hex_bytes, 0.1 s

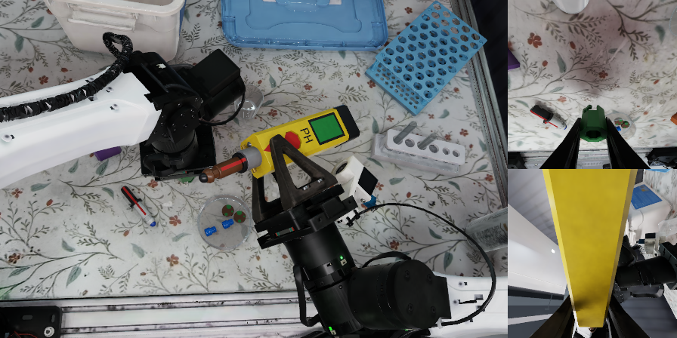R 65 414 171, -46 -18 87, -39 92 -2, 35. L -37 634 230, 8 100 3, 98 -8 16, 31. Camera 694, 11 93 35, 99 -11 0

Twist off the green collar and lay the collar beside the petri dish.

800800800800800800FFF7FF7FF826800800800FFF
